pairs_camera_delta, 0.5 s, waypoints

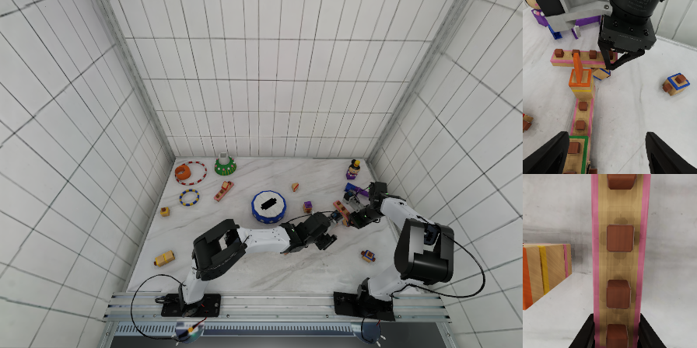R 402 208 923, -14 45 88, 88 -35 32, 31. L 262 219 818, 72 6 69, 48 67 -56, 62. Camera 893, 0 -65 -76

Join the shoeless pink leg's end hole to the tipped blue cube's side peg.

R: position x=+1 y=-46 z=-53 rotation rx=+0.6 ry=+0.5 rz=-1.2 grip=-31 | L: position x=+0 y=+0 z=+0 rotation rx=+0.0 ry=+0.1 rz=-0.1 grip=+1
